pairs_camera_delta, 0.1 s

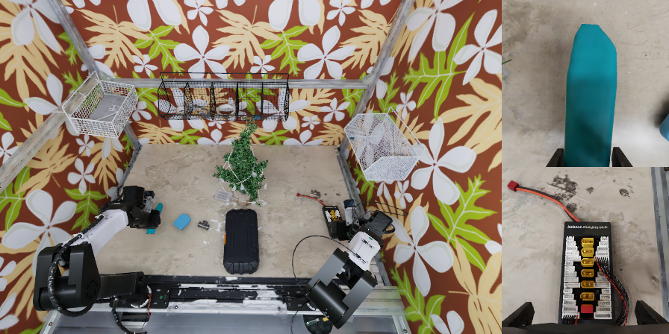R 359 226 870, -3 -4 100, 100 -6 3, 85. L -400 227 911, 1 34 94, 100 0 -2, 32. Camera 890, 0 -64 -77

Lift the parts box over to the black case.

R: position x=-5 y=+6 z=+2 rotation rx=-1.2 ry=-1.6 rz=+0.8 grip=+1 | L: position x=+1 y=+2 z=-1 rotation rx=-0.7 ry=+0.4 rz=+0.1 grip=-32
